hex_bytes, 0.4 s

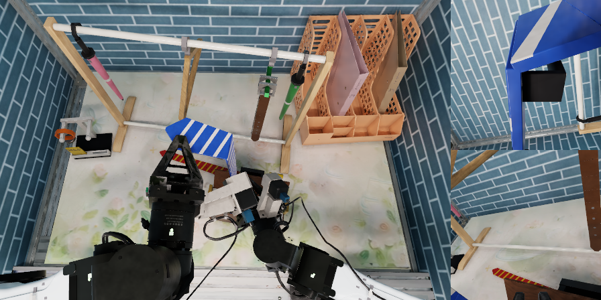R 54 636 178, -30 21 93, 91 35 22, 10. L -64 369 163, 4 -4 100, -24 97 5, 3. Camera 922, 0 92 38, 100 0 0

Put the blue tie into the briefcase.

802803806800800800E69A4B7837947EA81981BFFF
